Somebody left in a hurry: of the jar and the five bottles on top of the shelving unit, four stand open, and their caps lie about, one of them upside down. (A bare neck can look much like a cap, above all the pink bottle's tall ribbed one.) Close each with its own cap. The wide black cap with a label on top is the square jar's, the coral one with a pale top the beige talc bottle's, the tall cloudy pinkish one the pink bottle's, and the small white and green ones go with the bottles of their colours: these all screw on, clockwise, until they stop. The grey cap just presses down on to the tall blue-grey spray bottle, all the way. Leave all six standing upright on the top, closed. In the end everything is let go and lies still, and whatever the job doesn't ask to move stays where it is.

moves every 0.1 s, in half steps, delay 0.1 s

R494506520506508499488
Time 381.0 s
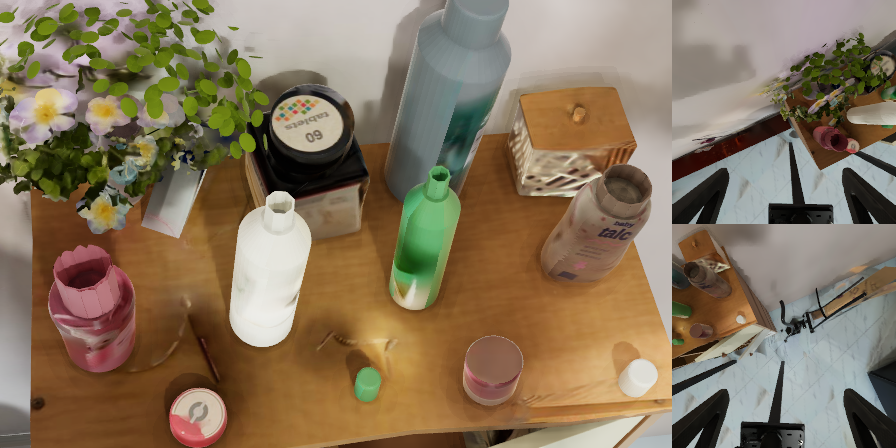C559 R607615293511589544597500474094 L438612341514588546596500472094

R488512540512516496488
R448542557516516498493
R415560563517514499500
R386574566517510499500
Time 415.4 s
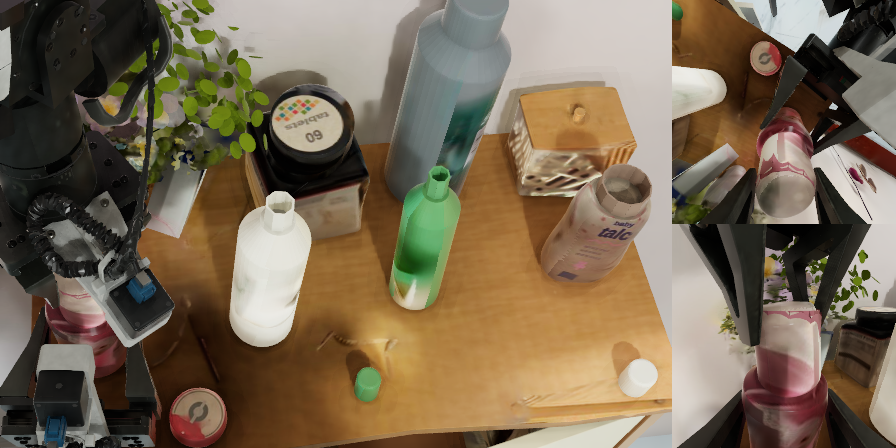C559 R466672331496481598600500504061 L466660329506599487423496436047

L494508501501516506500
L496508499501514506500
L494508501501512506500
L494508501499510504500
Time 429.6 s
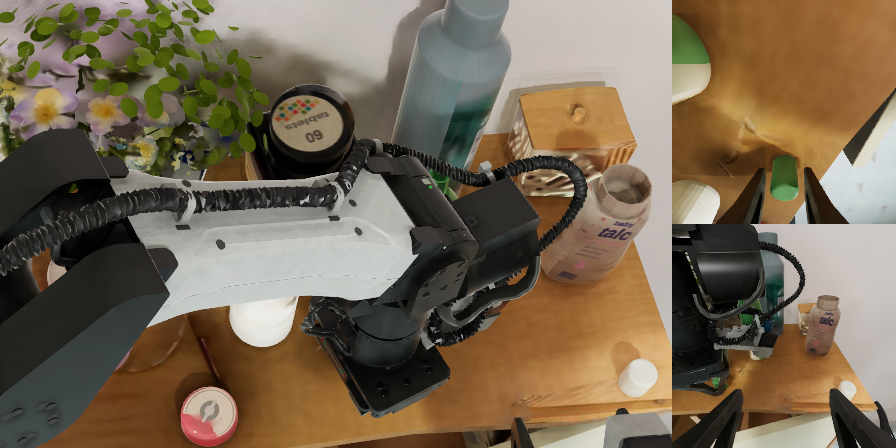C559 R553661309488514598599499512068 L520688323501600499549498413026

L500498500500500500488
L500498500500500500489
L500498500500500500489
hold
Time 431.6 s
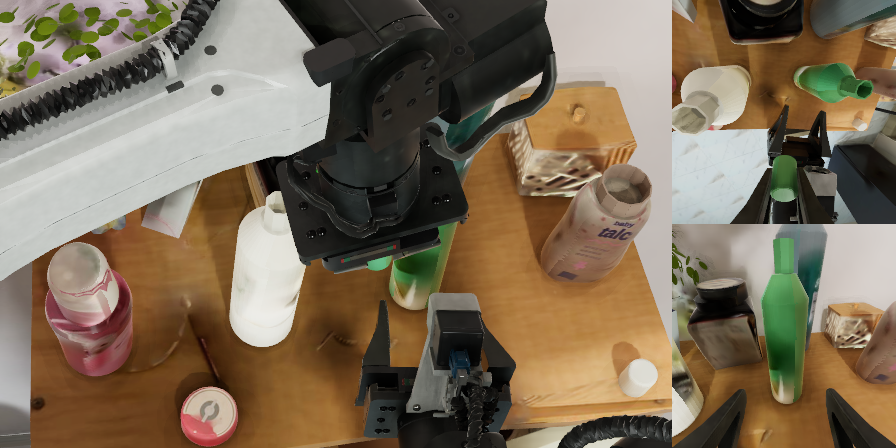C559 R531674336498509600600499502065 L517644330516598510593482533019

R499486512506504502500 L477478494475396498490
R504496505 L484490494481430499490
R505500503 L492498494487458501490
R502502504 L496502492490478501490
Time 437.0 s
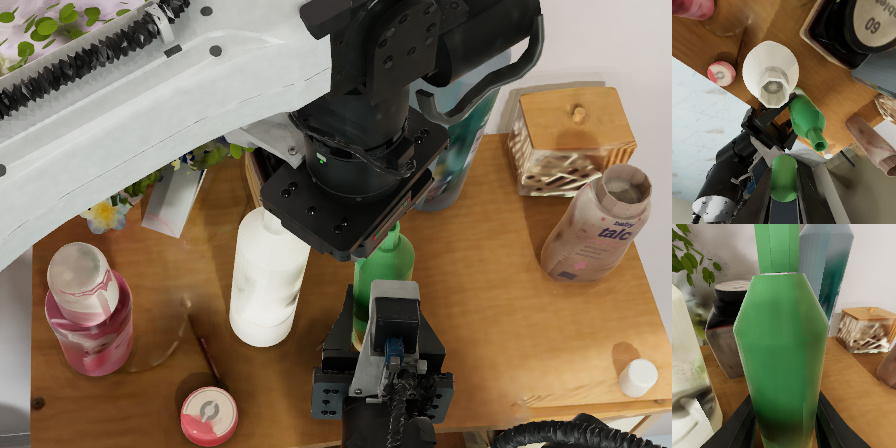C559 R520674338502505600600497499043 L514641330512599504562489578019

R476498465504504508490
R489506476503504507490
R501506488503504507490
R501504491503504507490
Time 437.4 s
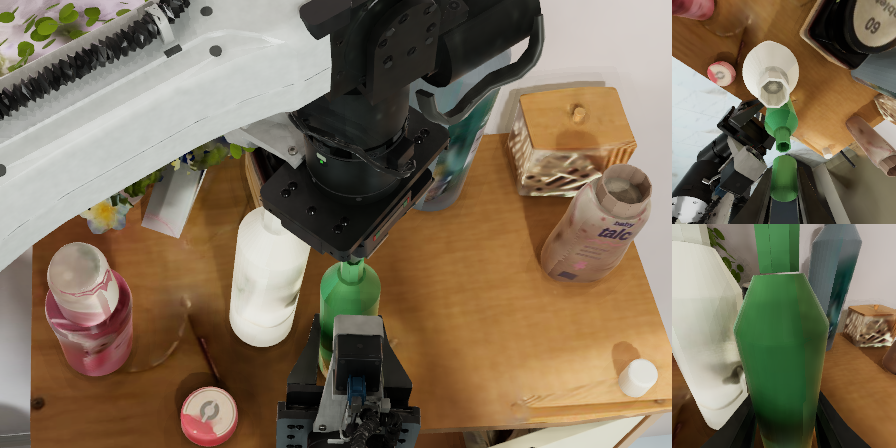C559 R516675332501505600600497499043 L514641330512599504562489578019

R501504491
R500504493
R500504493
R500504493
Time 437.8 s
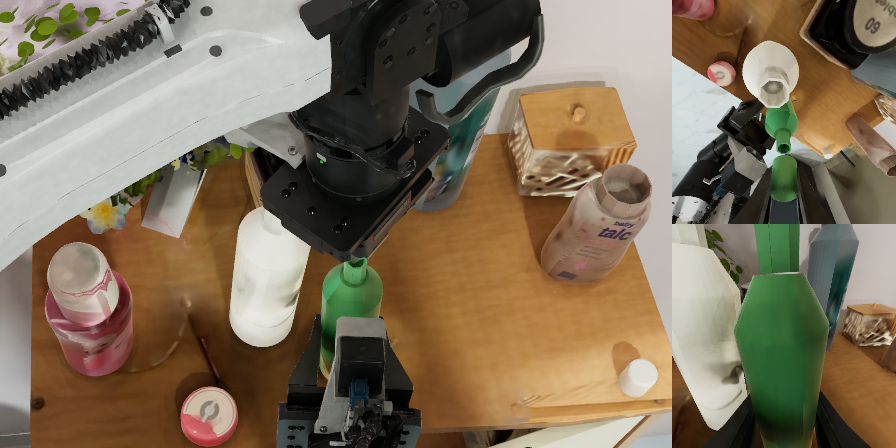C559 R516675332502504600600498498043 L514641330512599504562489578019

R500504493
R499504494
R498504496
R498504499
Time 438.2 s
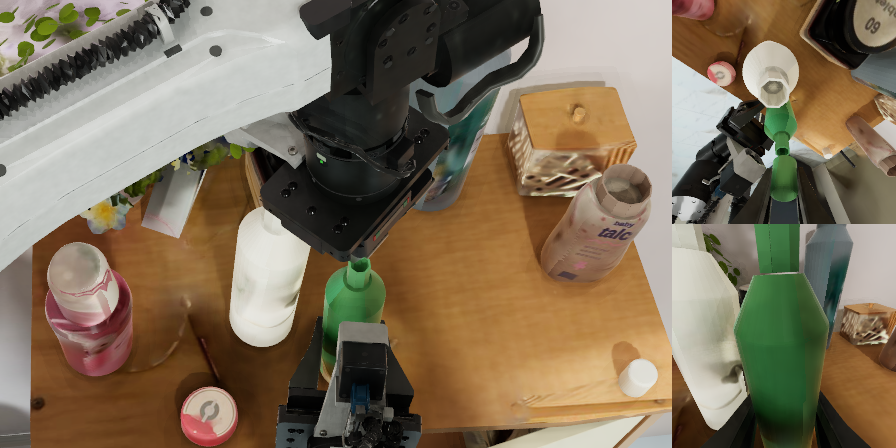C559 R516674331503503600600500497043 L514641330512599504562489578019

R498504499
R498504499
R498504499
R497504501
R497504501
R498504499
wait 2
L499504497499500504490
L497508493497500508490
L498512492496500509490
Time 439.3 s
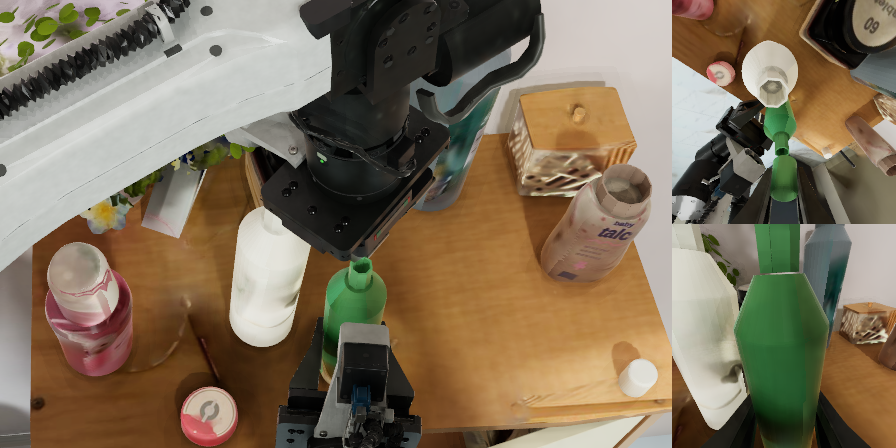C559 R516675331504503600600500496043 L514641330512599504561489578019

L497516491494500513490
L499518490494500513490
L504518491495500511490
L501522491495500511490
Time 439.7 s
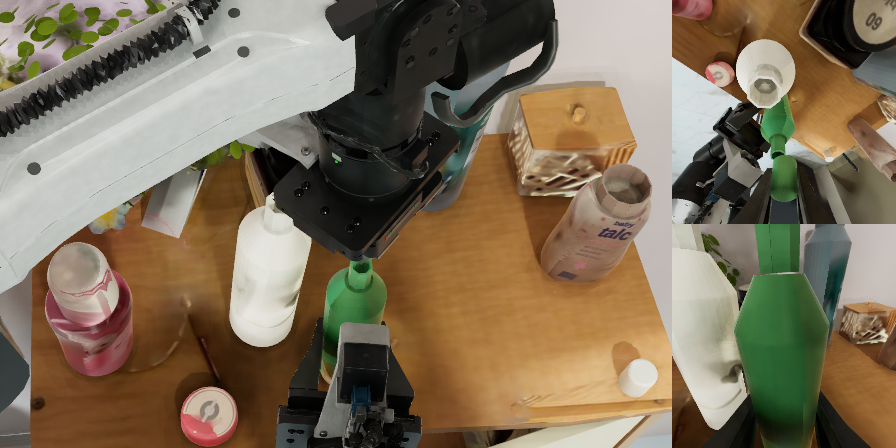C559 R516675331504503600600500496043 L516643331509600503562492578019

L497524493495498511490
L494528494496498509490
L498536496496498509490
L496542495495500511490
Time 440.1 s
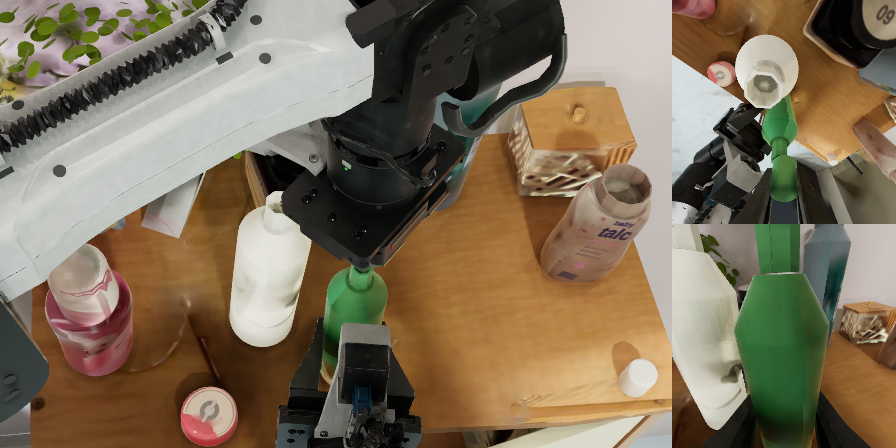C559 R516675331504503600600501496043 L516645330507600501562495578019

L495546497495498511490
L494538501496498509490
L496524502498498506490
L496514502
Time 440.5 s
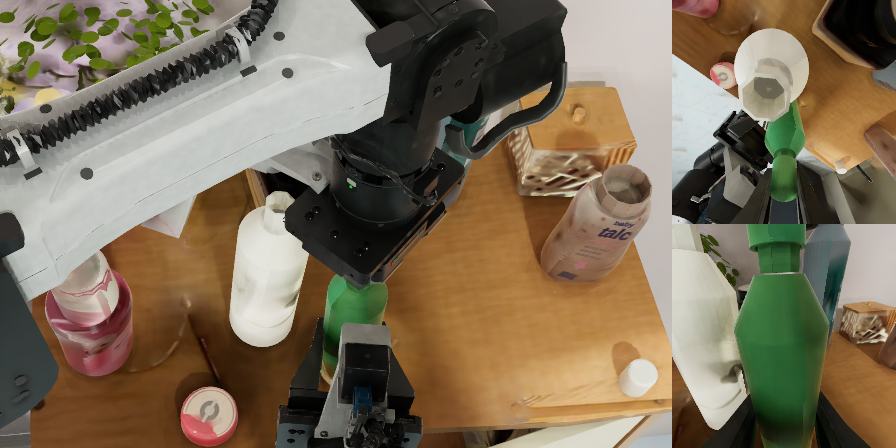C559 R516675331504503600600501496043 L516649329503600499563499578019

L496512502
L496512502
L496512502
L497512501
L497510501
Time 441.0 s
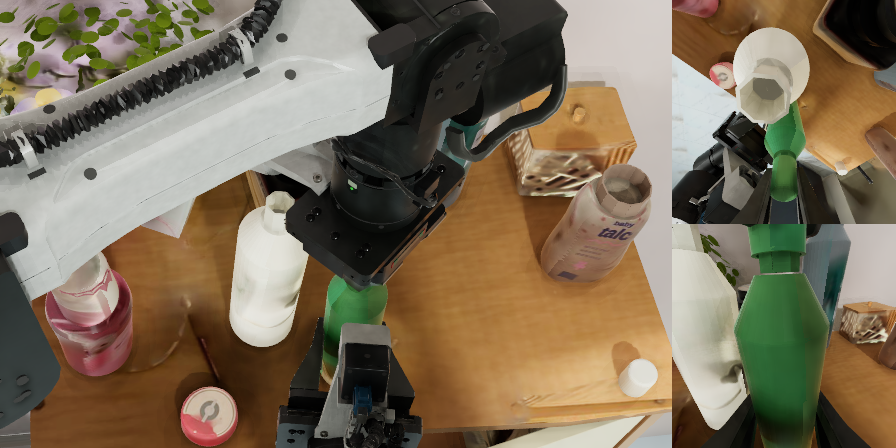C559 R516675331504503600600501496043 L516650329503600499563499578019

L497506501
L496506502
L496504502
L497504501
L497504501
L499504502
L497504501
L500504500
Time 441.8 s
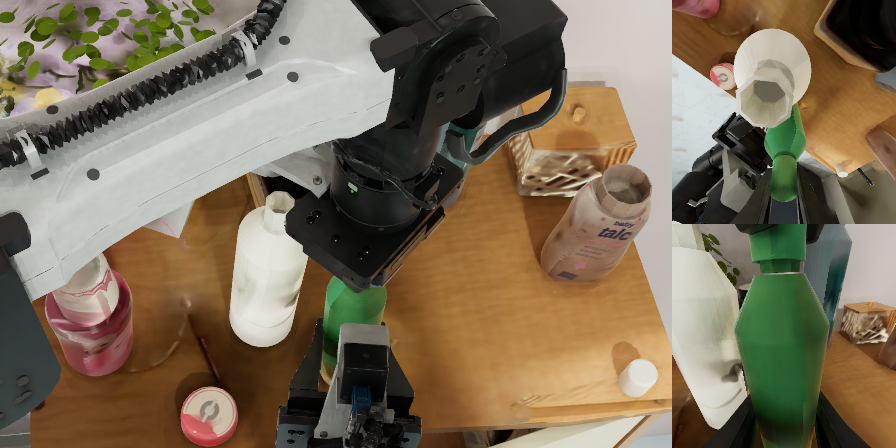C559 R516675331503503600600500497043 L515650329502600499562499578019

L498504499
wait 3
L498512499499528502490
L497520498498558503490
L497520498498582503490
L498522496498594503490
L496522495498600503490
